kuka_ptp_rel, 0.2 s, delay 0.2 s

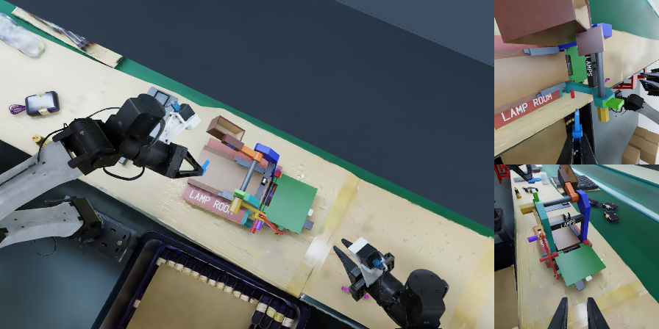R joints 27 50 34 -15 -35 -19, 209 -169 204, 37 83 -41, 91 -40 0, 20. L joints -27 65 59 -47 34 -39, 215 170 220, 19 -72 -67, -8 -69 72, 8. Camera 64 -26 1053, 24 12 -96, 45 -89 0

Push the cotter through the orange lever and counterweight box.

R: GRIP(21.2)
L: PTP_REL {A1 -0.74, A2 -0.48, A3 -3.22, A4 6.53, A5 -0.79, A6 -5.78}
L: GRIP(0.0)
